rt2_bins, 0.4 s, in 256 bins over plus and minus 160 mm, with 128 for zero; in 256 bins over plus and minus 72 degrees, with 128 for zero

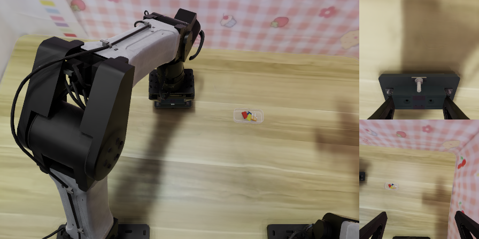R 276 -270 309, 46 2 -89, 2 -100 -1, 95. L 343 82 26, 0 0 -100, 1 -100 0, 62. Camera 43 61 622, 37 0 -93, 0 -100 0

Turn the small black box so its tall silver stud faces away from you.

0 128 128 128 127 128 128 0 128 128 131 128 128 128 51
